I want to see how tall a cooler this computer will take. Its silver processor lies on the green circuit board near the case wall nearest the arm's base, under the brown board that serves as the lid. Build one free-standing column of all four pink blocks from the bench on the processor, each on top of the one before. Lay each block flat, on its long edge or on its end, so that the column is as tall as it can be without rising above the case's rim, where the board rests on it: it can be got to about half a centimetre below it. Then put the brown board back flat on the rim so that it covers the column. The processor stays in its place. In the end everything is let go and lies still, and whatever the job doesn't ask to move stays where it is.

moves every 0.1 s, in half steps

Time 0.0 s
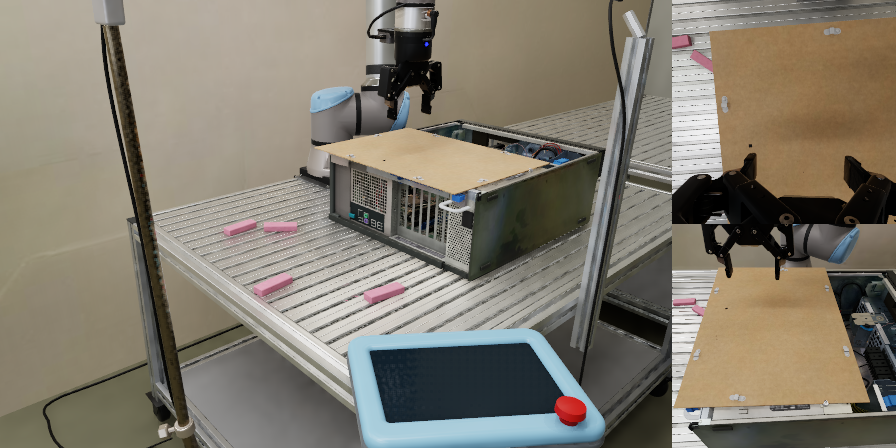C522 R541567559500600502582499557087

R499502498504498499500
R493504488513494497500
R485508471526488495500
R476512458540482490500
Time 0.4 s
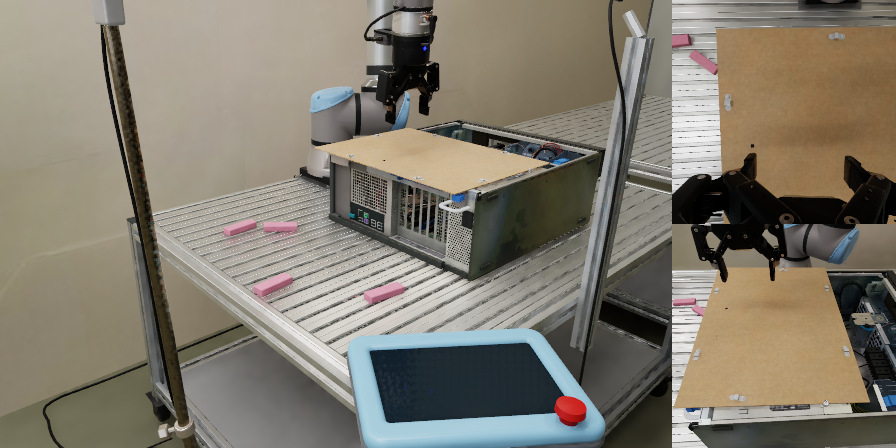C522 R539568556502599513579490560087

R470518450550478483500
R464520444555476474500
R457522440557478466500
R452522441556480462500
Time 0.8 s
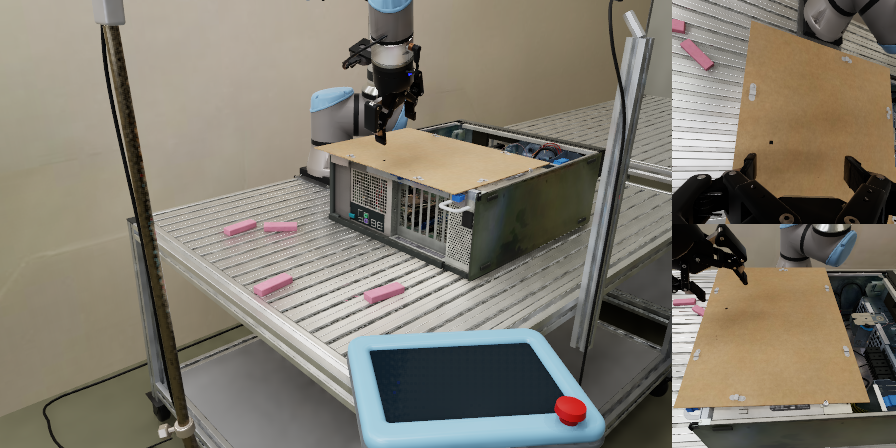C522 R532571546513587548565456562087

R452522443551486458500
R454522448545490457500
R459518455538494461500
R466514466528496466500
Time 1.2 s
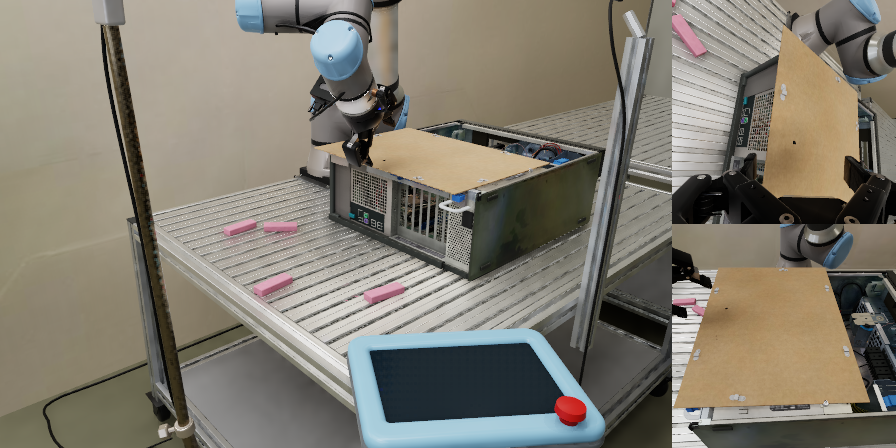C522 R524575537529565571546426549087

R479510480516500480500
R490506491507500490500
hold
hold
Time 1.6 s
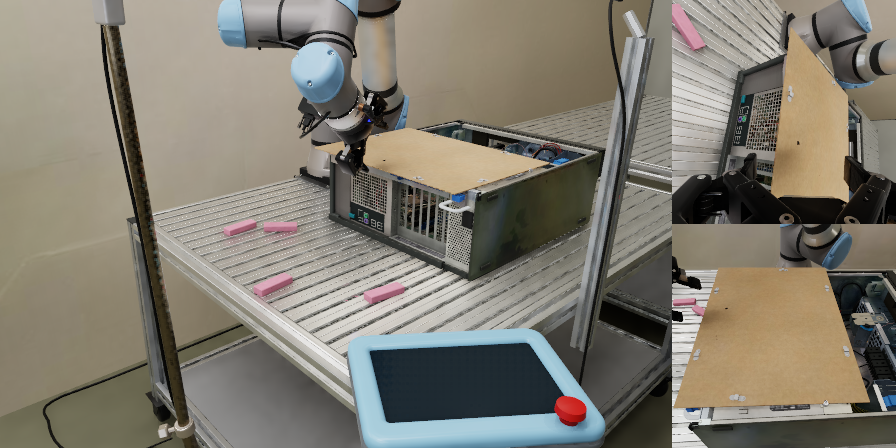C522 R522576535534559574541420545087

hold
hold
R501508504508504492500
R502526515528518468500
R505542518548536441500
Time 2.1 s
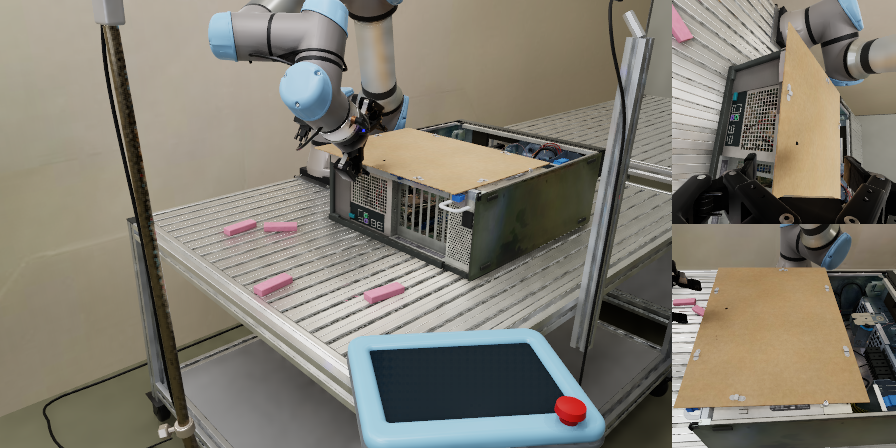C522 R522578537545546577533412534087

R502546507556552424500
R497538489551556429500
R491524481534544451500
R495510488517522478500
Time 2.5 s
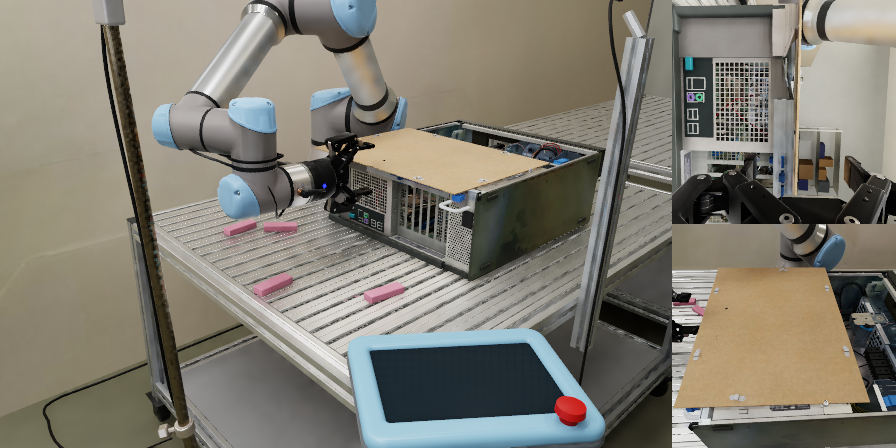C522 R521584536576502565501400501087

R499502498504506495500
hold
hold
hold
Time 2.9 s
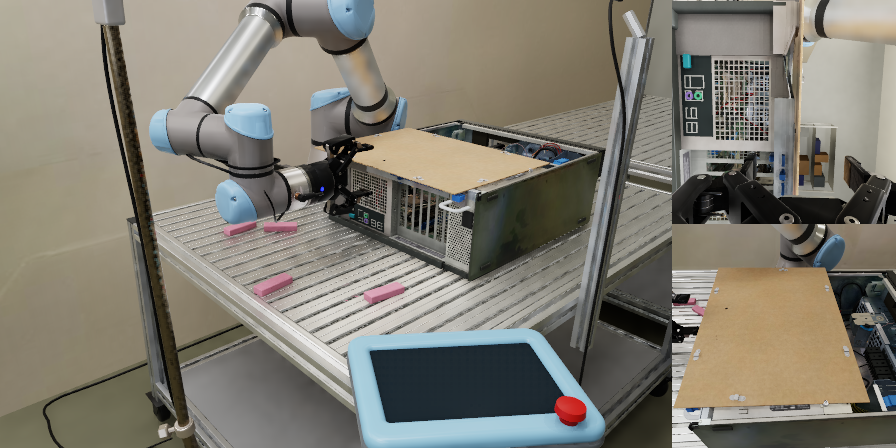C522 R521585535577500564500400500087

hold
R509498507500500500460
R517498513500500500460
R522500519500500500460
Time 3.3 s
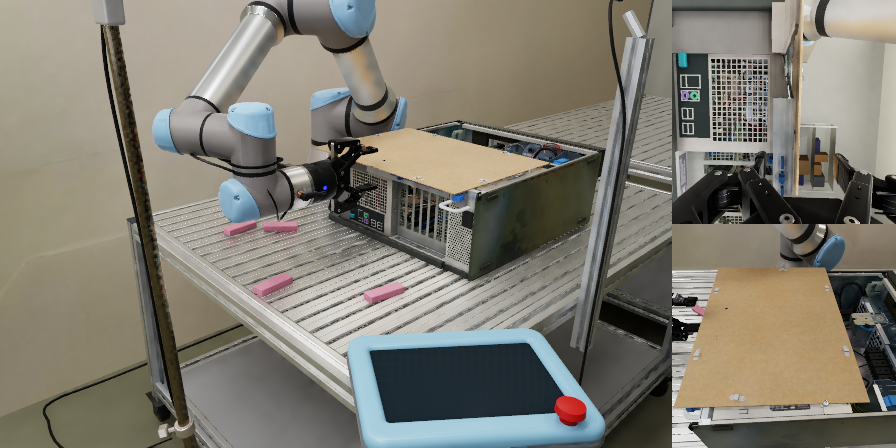C522 R523585537577500564500400500063

R522500519500500500460
R522500519500500500475
R522498517500498500484
R516498511500498500494
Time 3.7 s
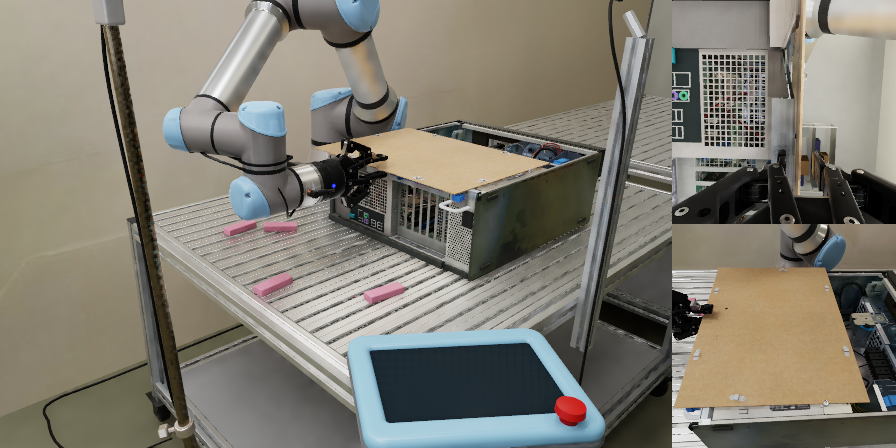C522 R527584540577500564500400500030

R510498507
R509500507
R510500509
R510500507
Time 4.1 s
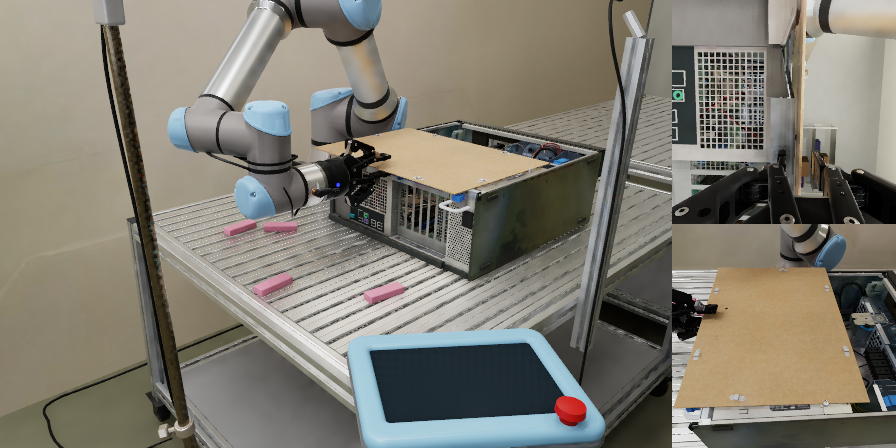C522 R528584541577500564500400500030

R507500504500500500470
R504500501500500500470
R500500500500500500471
R500500500500500500487
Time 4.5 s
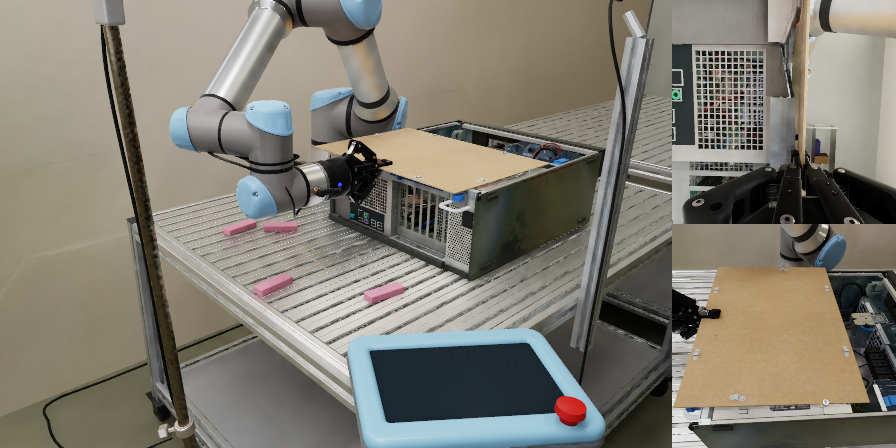C522 R529584542577500564500400500004

hold
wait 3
R498488499
R495476496
R493466494
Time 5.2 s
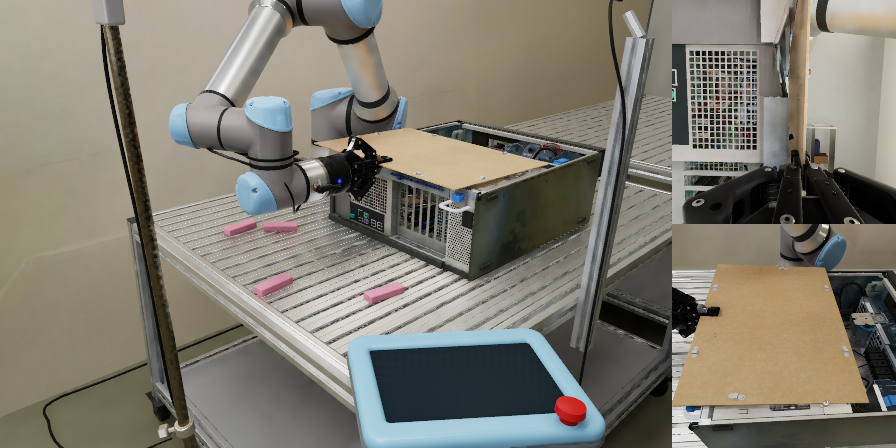C522 R529582541577500564500400500004

R491468493
R491470495
R495482496
R497492497
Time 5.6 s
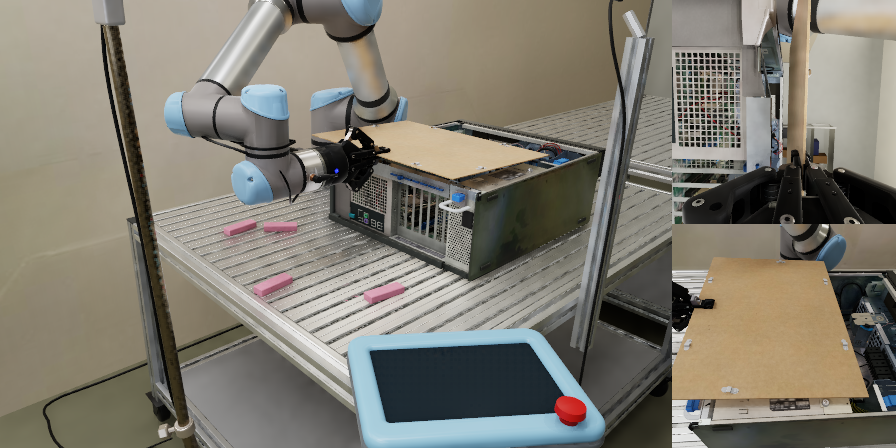C522 R527578541577500564500400500004

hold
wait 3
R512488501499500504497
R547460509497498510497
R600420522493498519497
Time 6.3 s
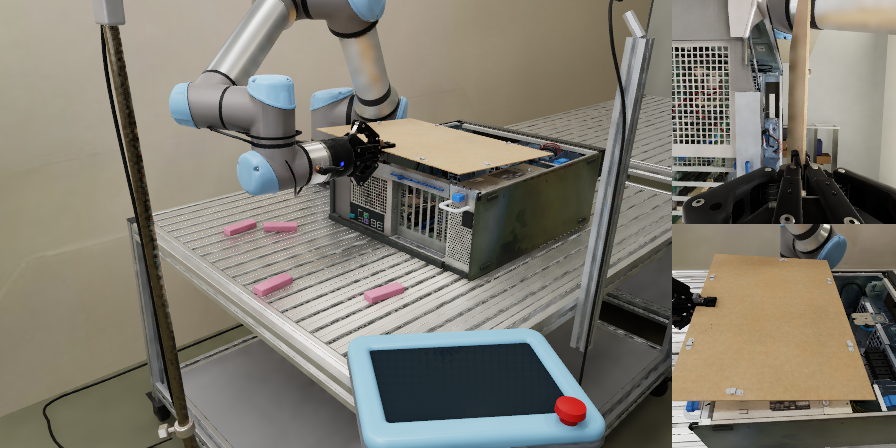C522 R532573541576503565504400501004

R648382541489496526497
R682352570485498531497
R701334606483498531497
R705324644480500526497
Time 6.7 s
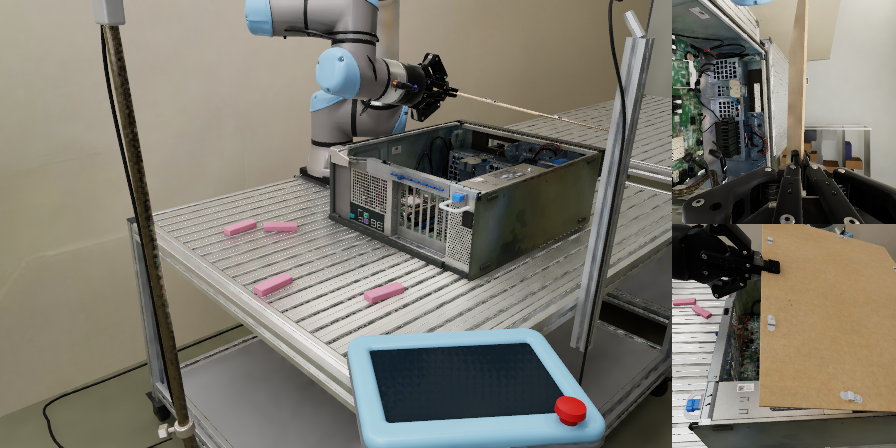C522 R565546556573523564522403511002

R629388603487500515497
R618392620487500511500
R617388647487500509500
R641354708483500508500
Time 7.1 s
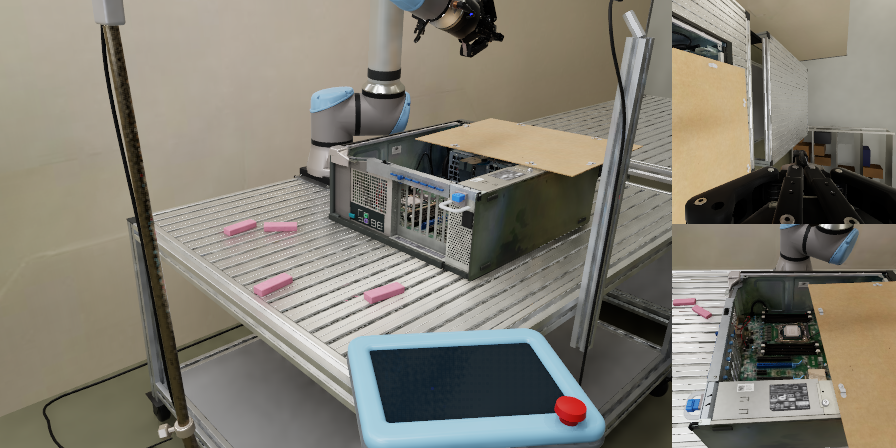C522 R590523582570535562529406519000

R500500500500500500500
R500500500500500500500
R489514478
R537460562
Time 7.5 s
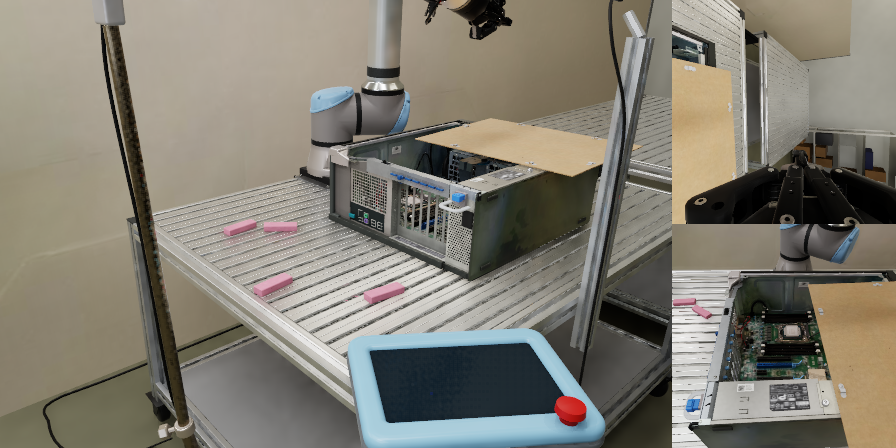C522 R593520587570536561530407521000

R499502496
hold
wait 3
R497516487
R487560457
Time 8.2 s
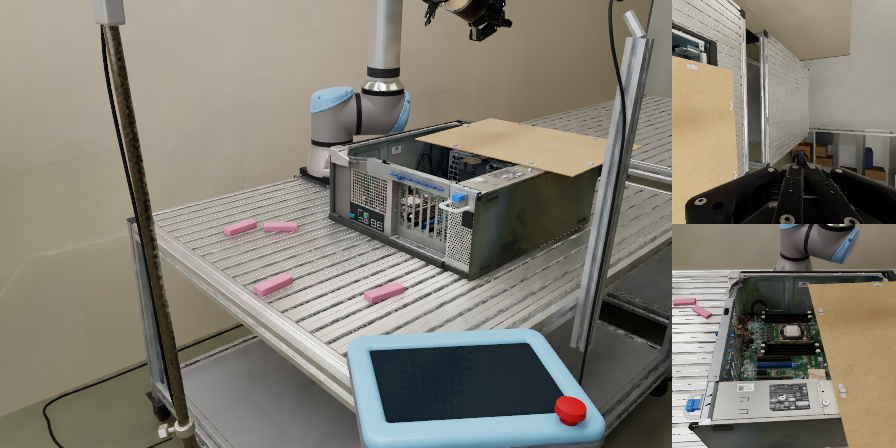C522 R593522585570536561530407521000

R473620418496500499500
R457674393
R444706389494498498500
R438718404496498499500
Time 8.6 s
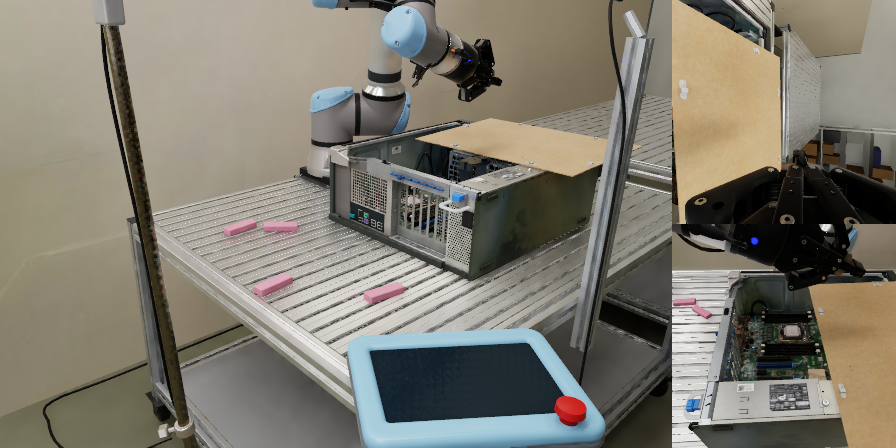C522 R585553566570537561529407524000

R438706426495498496500
R449670452
R465612476
R486550492
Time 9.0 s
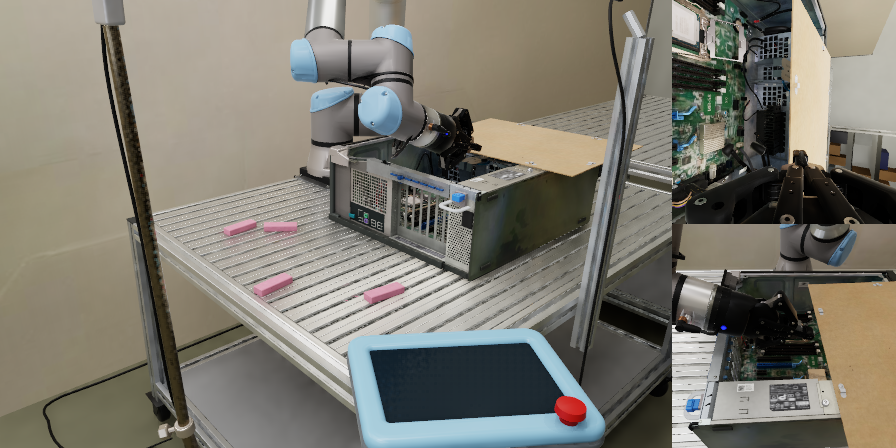C522 R576581558570537560527407525000

R496512499
hold
hold
hold
R508504508500498500538
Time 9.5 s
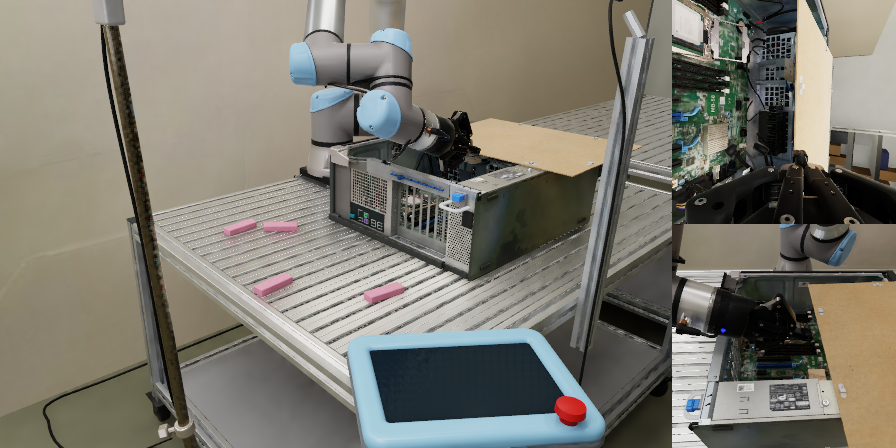C522 R576582558570537560527407525001

R517508515500498500538
R522510519500500500537
R522508519500500500525
R522506519498500499512
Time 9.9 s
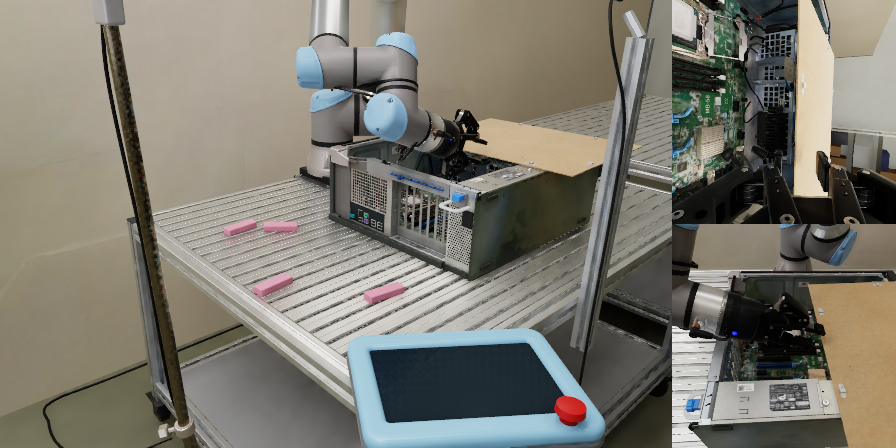C522 R580584561570537561527407525038

R524506519
R524506519
R524506519
R523508521
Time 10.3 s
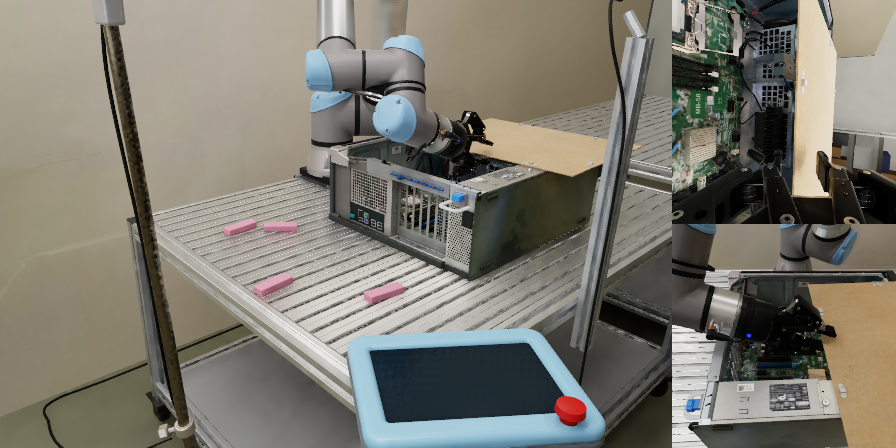C522 R584585564570537561527407526038

R522508519
R522508519
R522506519
R515492514505500495500
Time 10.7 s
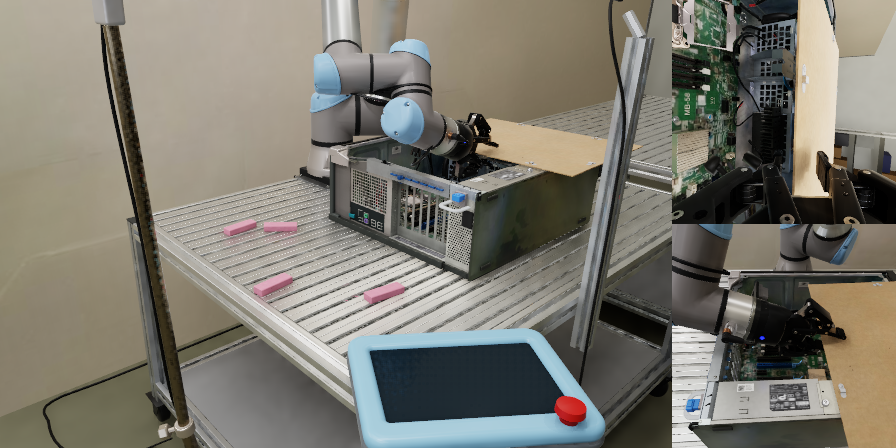C522 R587587568570537561527407526038

R508476508509500490500
R502468501512500487500
R502468499510500488500
R502468499511500489486
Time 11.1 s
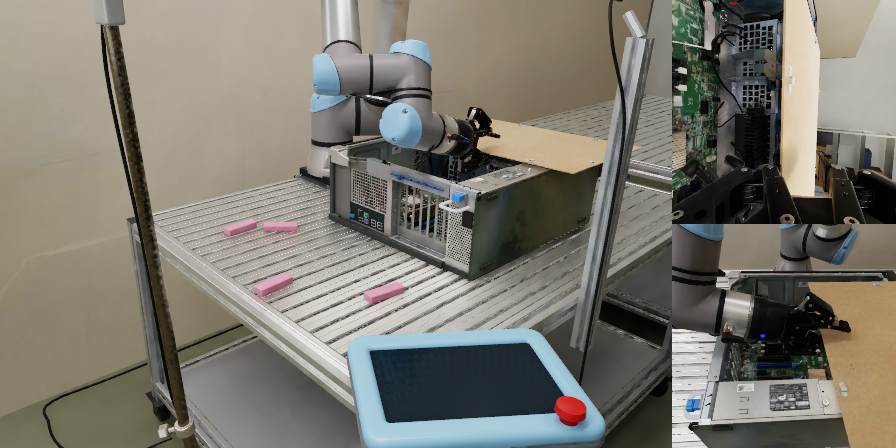C522 R588581568572528563520404519038

R502468501510500488486
R500470500512500487487
R500468500510500486500
R501480498507500491476
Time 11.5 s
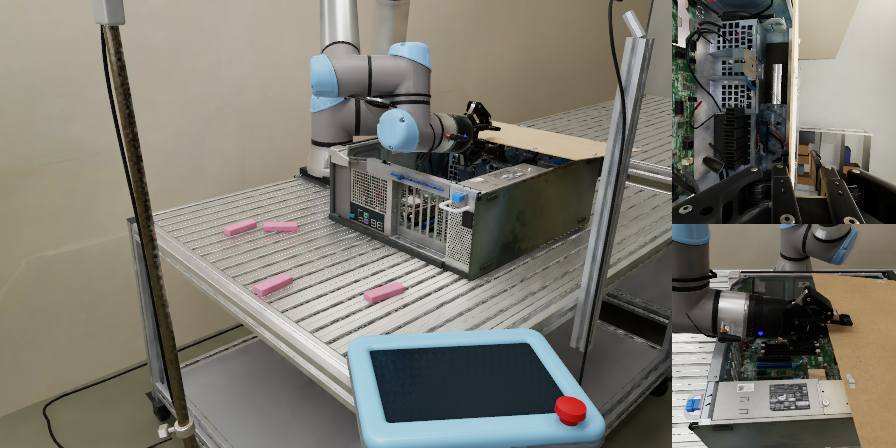C522 R588576569574517565512402512024

R501492498503500497476
R501500498500500500477
R500500500500500500492
hold
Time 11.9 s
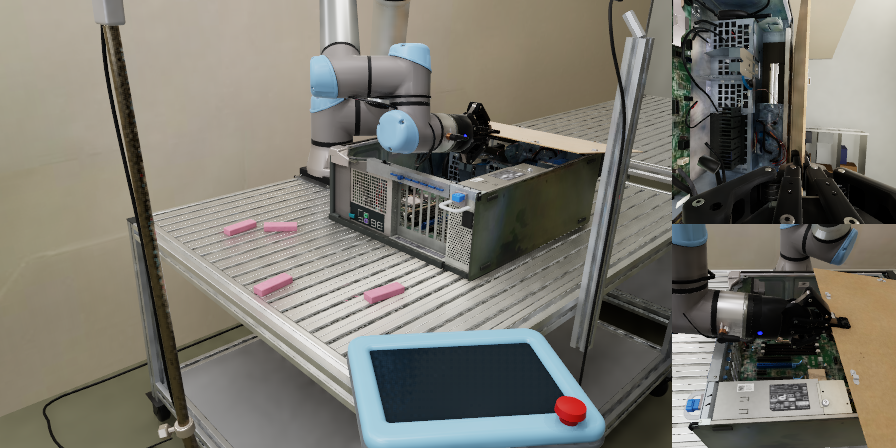C522 R588575568574516565511401512004

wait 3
R500488500
R500476500
R500466500
R500466500
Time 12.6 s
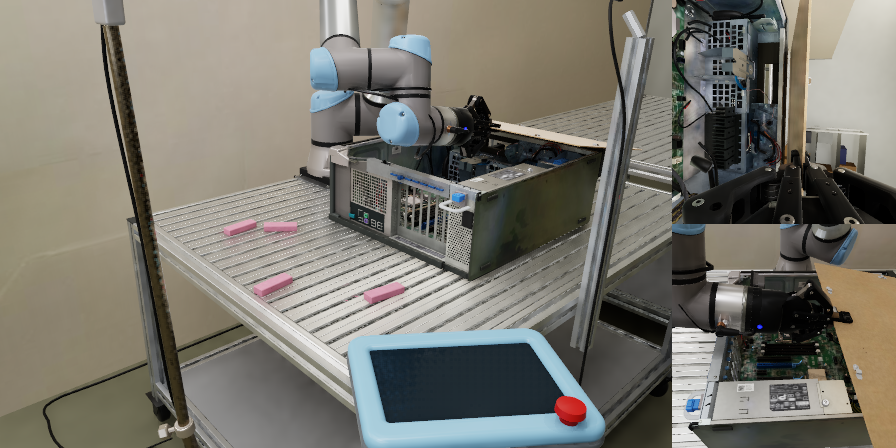C522 R588571569574516565511401512004

R501470498
R501482498
R501492498
hold
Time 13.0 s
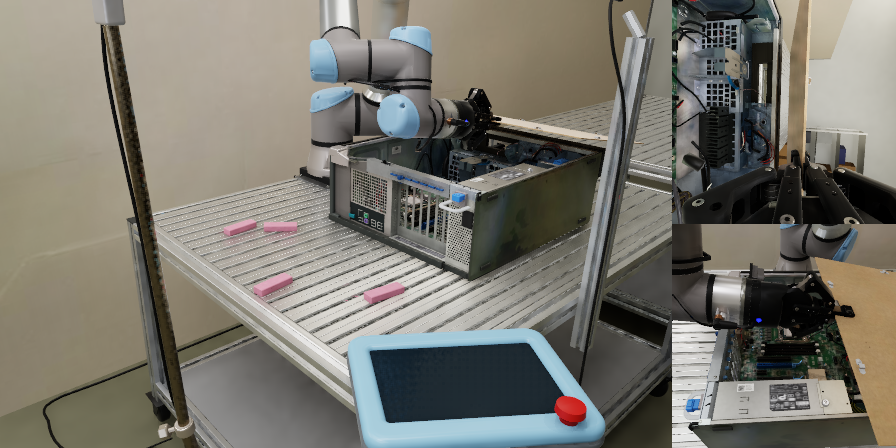C522 R588568568574516565511401512004

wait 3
R507484506499500502497
R521438520496500507497
R539374546492500514497
R553320579488500520497
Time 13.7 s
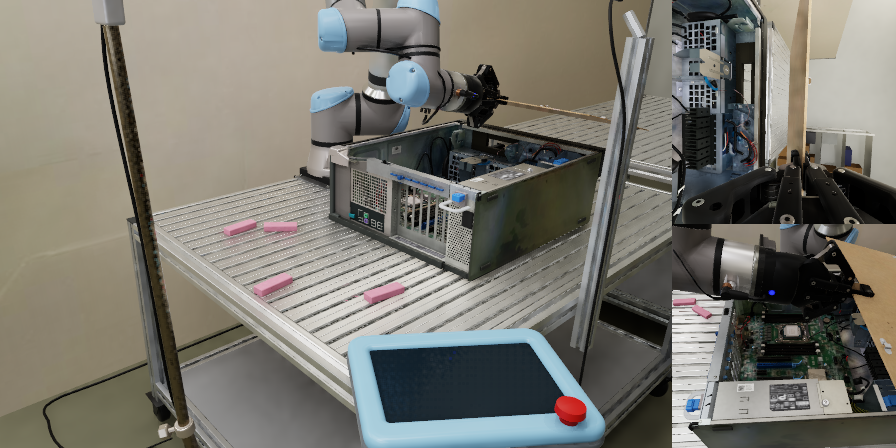C522 R593553574573523565517403515004

R556292613486502519497
R550288641484502518497
R538308654486504515497
R523348641489504511497
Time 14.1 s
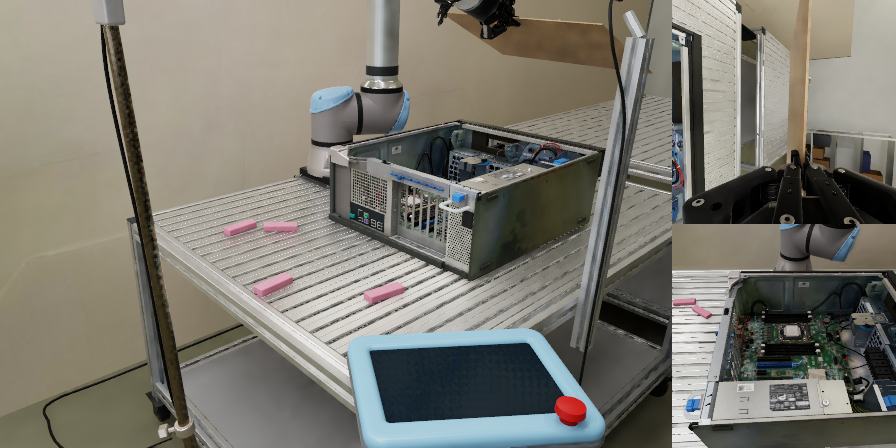C522 R601517599571537561528407523004

R512404599494504507497
R504458545
R502490509
hold
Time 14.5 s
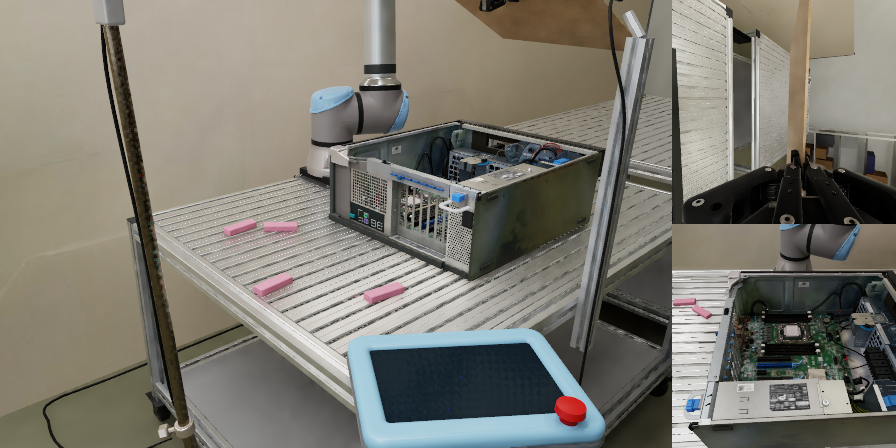C522 R602508608570539559530408525004

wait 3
R501506502499498502497
R501518511498494508497
R503538526496486515497
R504560537493482525497
R505576543491478533497
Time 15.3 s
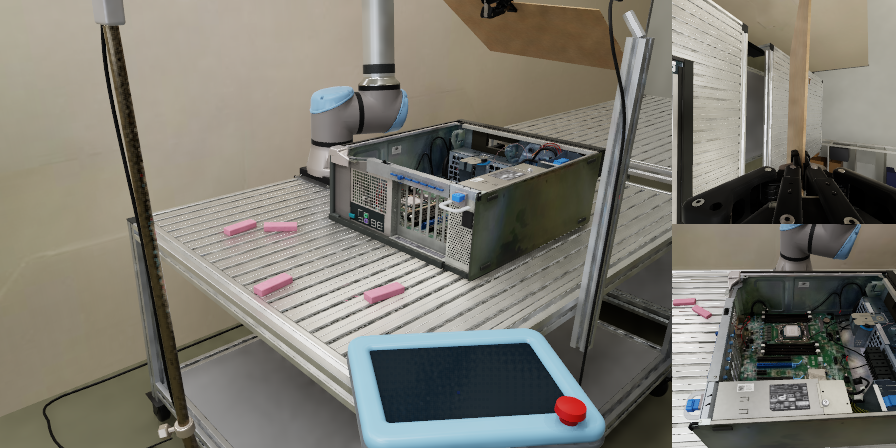C522 R603515612560549563538413531004

R505590541485478539497
R506598539479478544497
R510602532473482546497
R514600523467488545497
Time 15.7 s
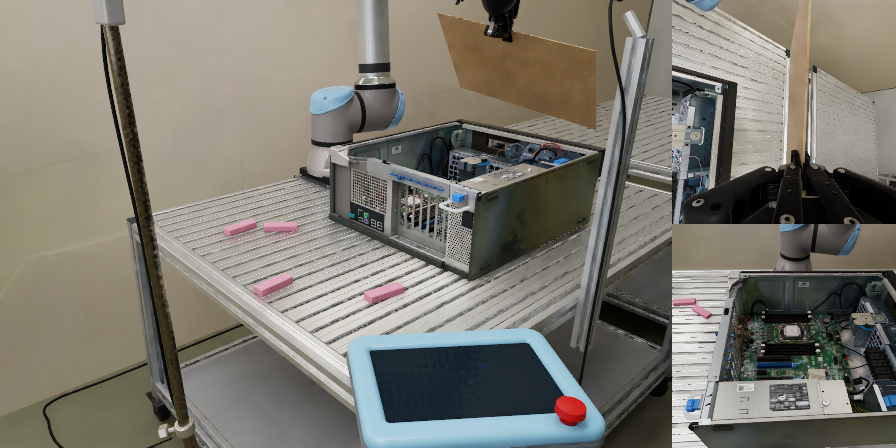C522 R604533619536571560555432548004

R521594514461494541497
R528586506459498536497
R533574501456502529497
R540562497456506523497
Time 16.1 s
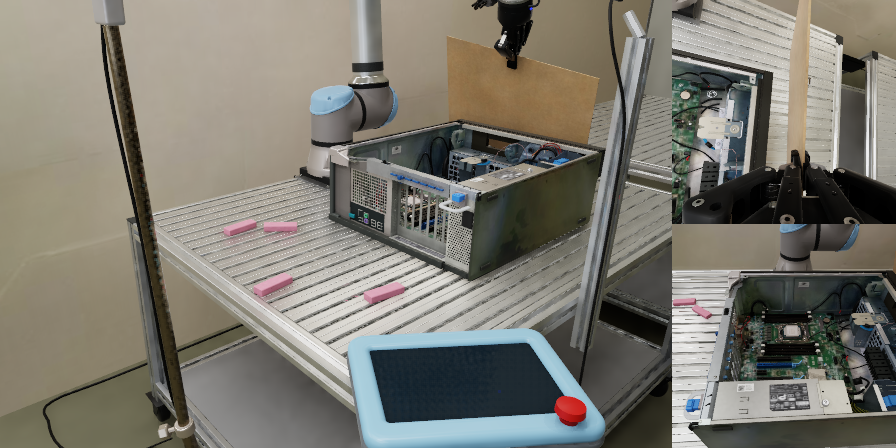C522 R610548620517591539566460563004

R542548497458510515497
R542536497464512511497
R537526500469512506497
R531516500477508502497
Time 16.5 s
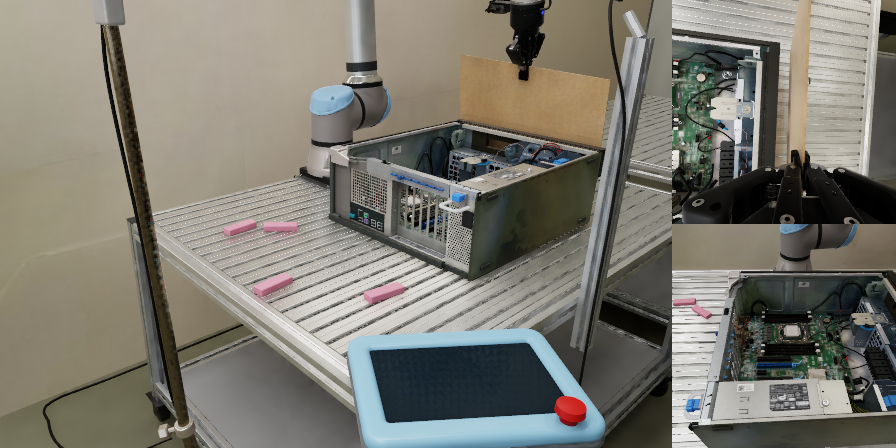C522 R617554619513598516573479565004

R518510501485506500497
R506504500494502500497
hold
hold
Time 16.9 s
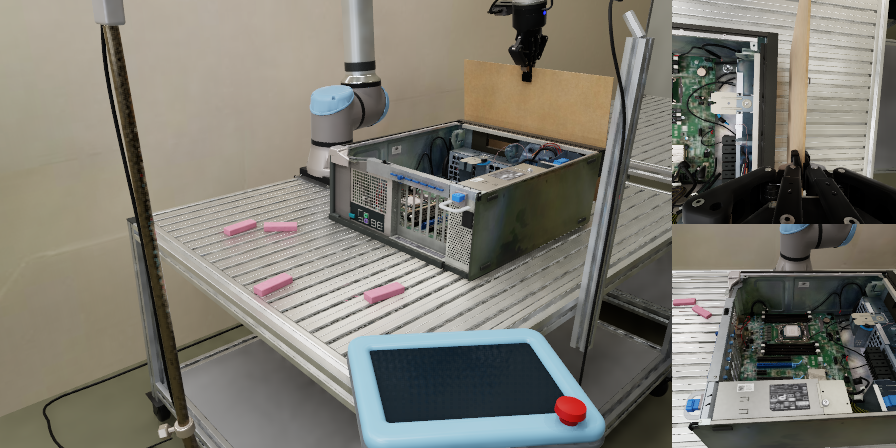C522 R618555619514598511574482565004

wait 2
R495508495
R490516491
R487522488
R486520490
R484518489
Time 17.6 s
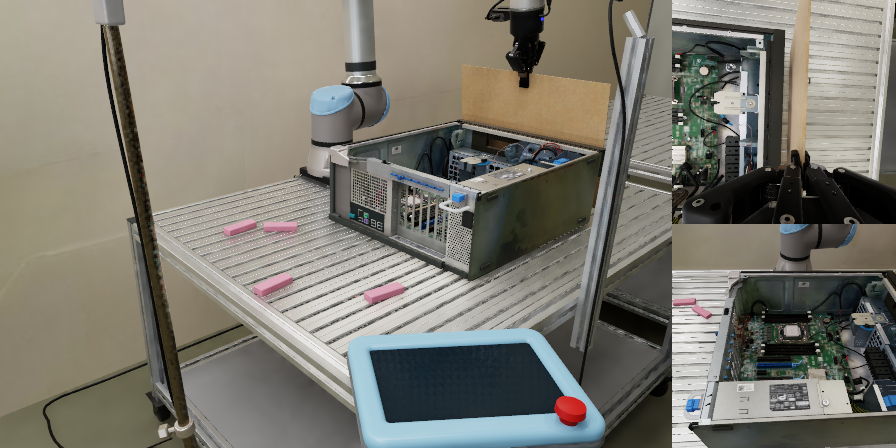C522 R616558617513598511574482565004

R484520489
R488514490
R493510494
R495506496
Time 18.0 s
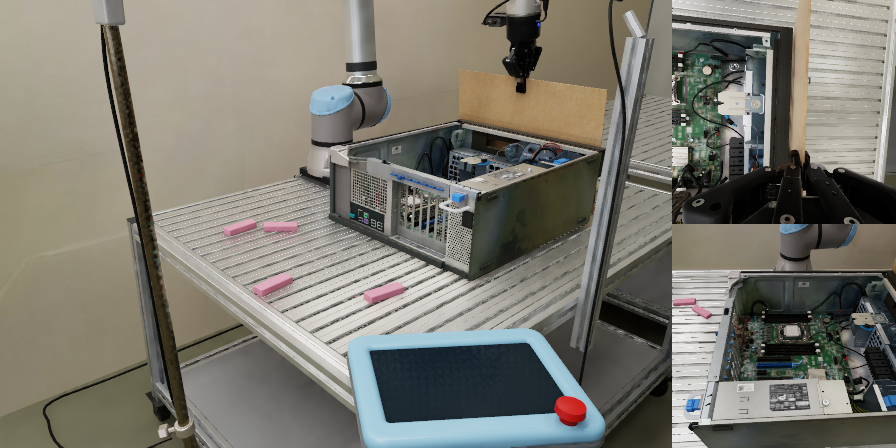C522 R615561616513598511574482565004

R496508499
R496506499
hold
R498500499502500501540
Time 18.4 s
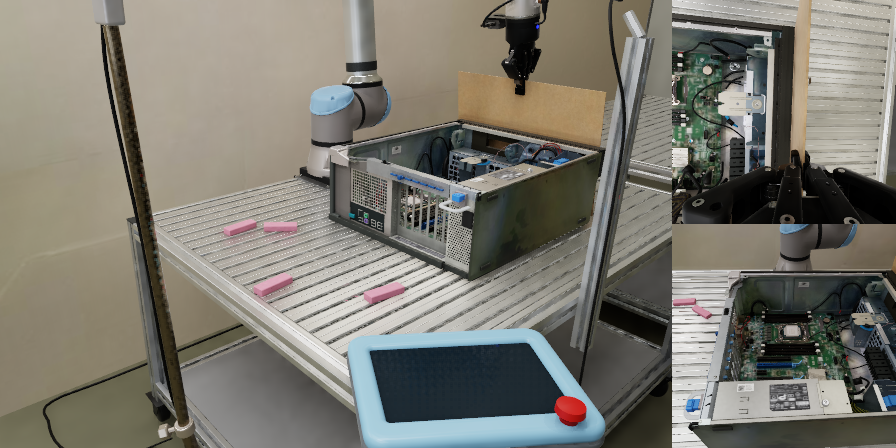C522 R614562616513598511574482565004

R500500500500500500540
R500500500500500500540
R500500500500500500540
R496488499502500501540
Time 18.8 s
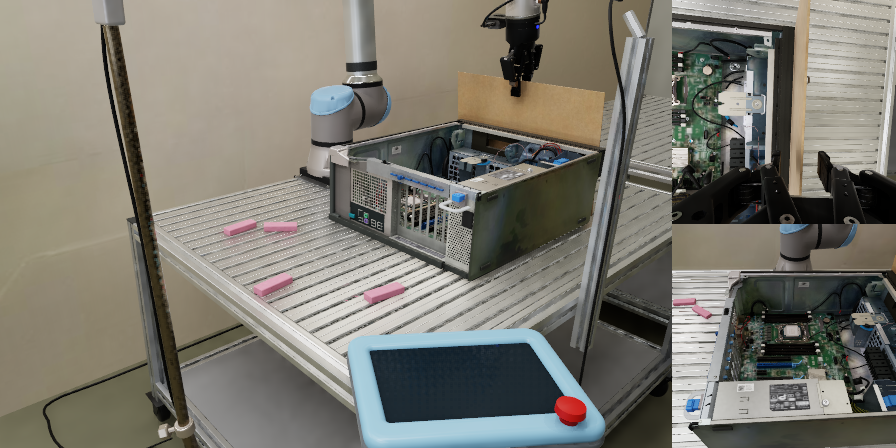C522 R614562616513598512574482565047

R496476499500500500540
R497466497500500500534
R499474498500500500522
R497474495500500500510
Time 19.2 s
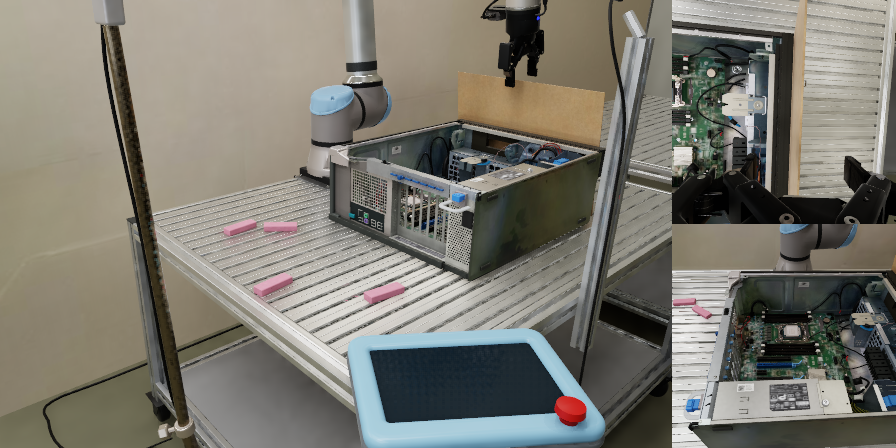C522 R614557615513598512574482565087

R497474497
R497466497
R497474497
R499486496
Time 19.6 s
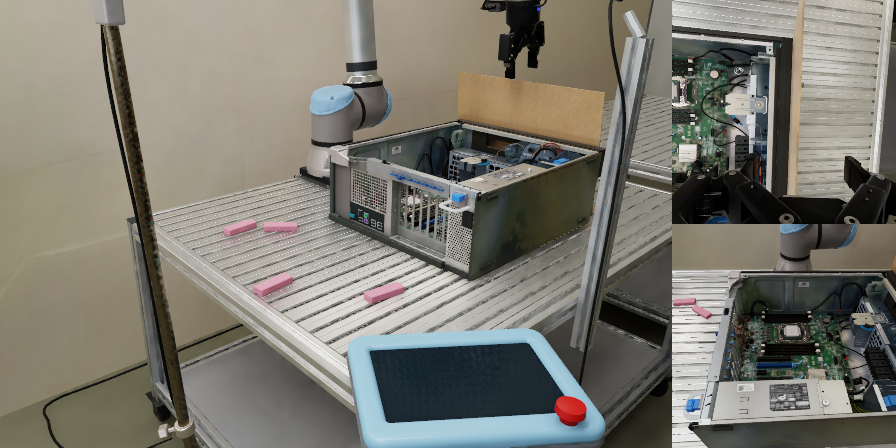C522 R613552615513598512574482565087

R501496498
hold
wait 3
R501500482500502500500
R499498429501510502500
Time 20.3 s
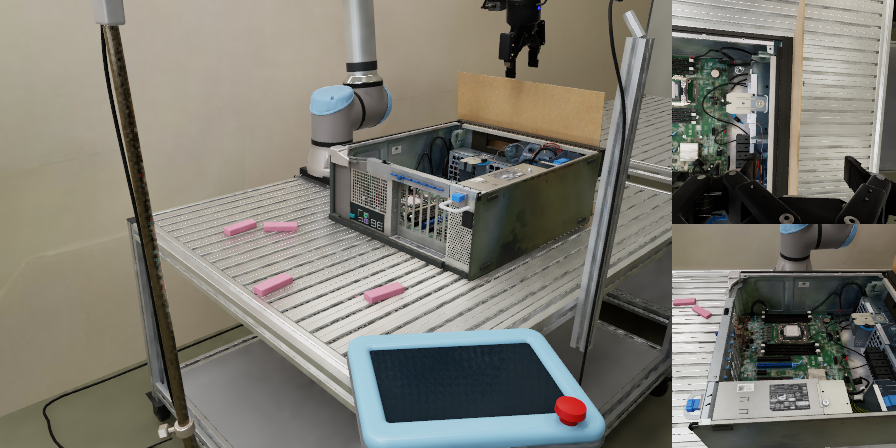C522 R613552612513598512575482564087

R491496352504518507500
R473498277507528510500
R443506220511534513500
R399518185513538512500
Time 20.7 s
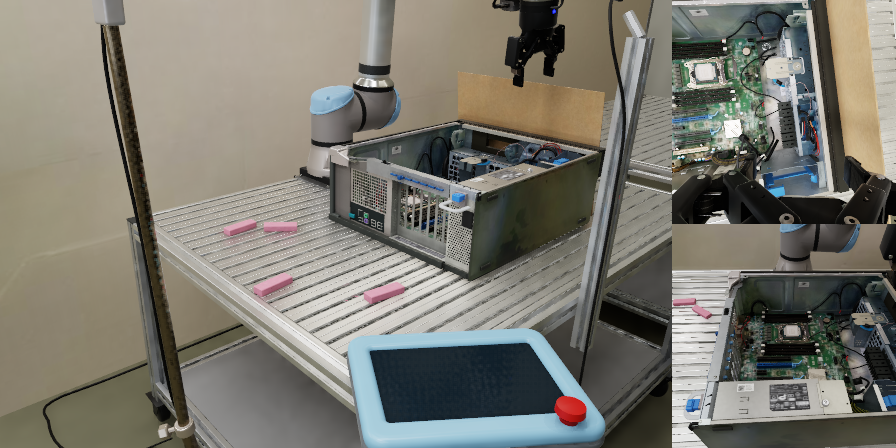C522 R607552571509598515586485549087

R421516293508524508500
R388526292510526507500
R346538272512532508500
R359534299511528505500
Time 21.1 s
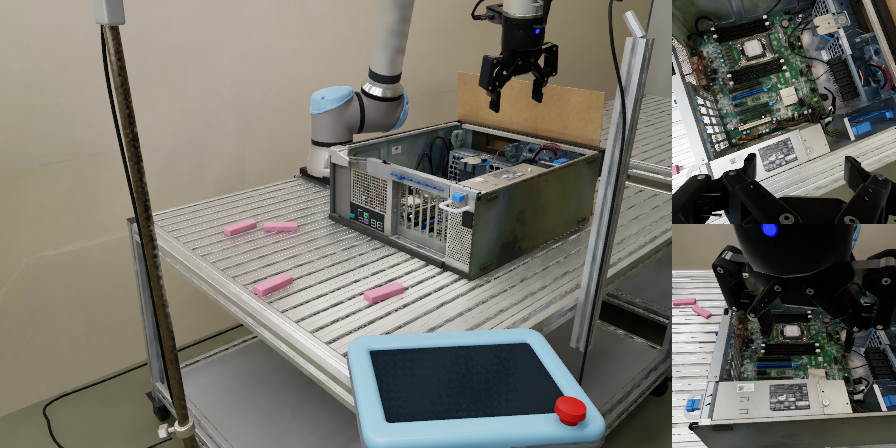C522 R583557528508598520594486530087

R345542332512524503500
R319548339513524504500
R338542359512522503500
R360540401510518503500
